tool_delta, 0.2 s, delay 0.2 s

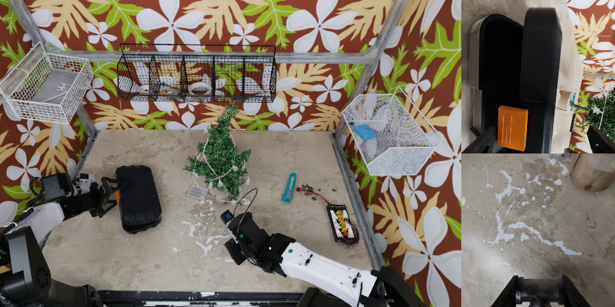R 14 804 304, -38 82 43, 76 2 65, 45. L -384 766 456, 57 55 62, 50 -82 28, 91. Camera 877, 0 77 64, 100 0 0

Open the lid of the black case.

R521470510495503503493 L492567505529501509501
